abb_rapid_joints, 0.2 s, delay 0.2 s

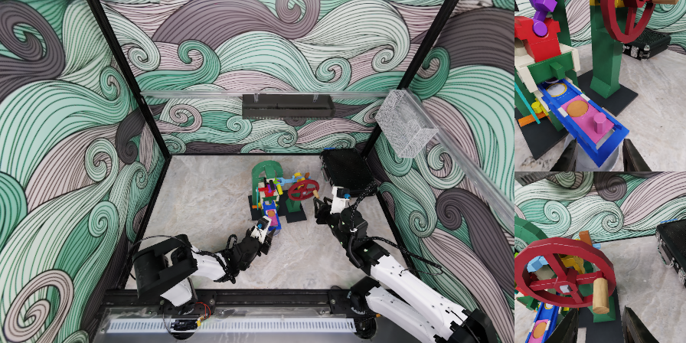R joints 30 48 26 7 15 20, 299 -183 216, 94 24 -24, 17 -95 -27, 41. L joints -63 89 20 52 -26 -8, 239 9 111, 79 -55 -26, -57 -82 0, 40. Camera -126 57 887, 64 0 -76, 0 -100 0
T_ROB_R: MoveAbsJ [29.6,48.0,25.5,7.2,14.9,20.4], vmax, fine, tool0;
T_ROB_R: g_MoveTo 41.2;
T_ROB_L: MoveAbsJ [-62.6,88.8,19.7,52.0,-26.2,-7.8], vmax, fine, tool0;
T_ROB_L: g_MoveTo 40.2;

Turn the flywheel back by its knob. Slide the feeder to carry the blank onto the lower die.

T_ROB_R: MoveAbsJ [28.4,53.6,26.2,12.1,13.6,19.7], vmax, fine, tool0;
T_ROB_R: g_MoveTo 42.2;
T_ROB_L: MoveAbsJ [-60.9,92.9,22.2,53.6,-24.6,-7.4], vmax, fine, tool0;
T_ROB_L: g_MoveTo 40.9;
